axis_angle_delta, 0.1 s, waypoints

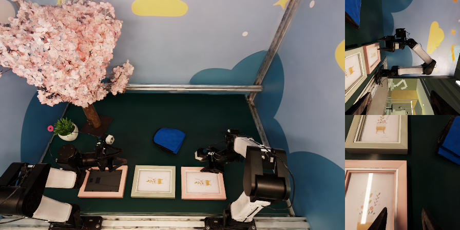R 243 -216 51, 0 69 -73, 100 -1 0, 48. L 219 132 175, 12 -99 0, 2 0 100, 83. Camera -130 -75 868, 64 0 -77, 1 -100 0

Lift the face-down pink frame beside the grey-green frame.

right position: -0.1 -0.3 0.4; rotation: -0.98 0.14 0.15 1.7; gripper: 4.9
left position: 0.1 0.0 0.0; rotation: 0.23 0.76 -0.60 0.2; gripper: 8.4
